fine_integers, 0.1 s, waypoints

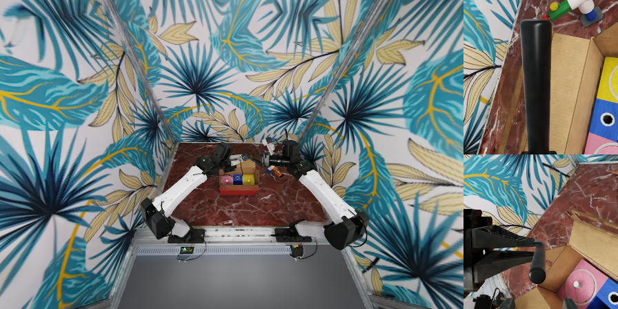R 308 -67 341, 35 88 -33, 59 -48 -66, 33. L 325 33 300, 59 -49 -64, -80 -25 -54, 12. Camera -105 62 890, 63 -2 -78, -1 -100 2
30830,-6671,34132,-19412,-4205,-7853,3274,32541,3289,30000,-20786,18941,-13105,1212

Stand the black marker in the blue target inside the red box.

31653,-5045,33998,-19444,-4183,-8200,3312,32470,3265,29987,-20755,19079,-12916,0
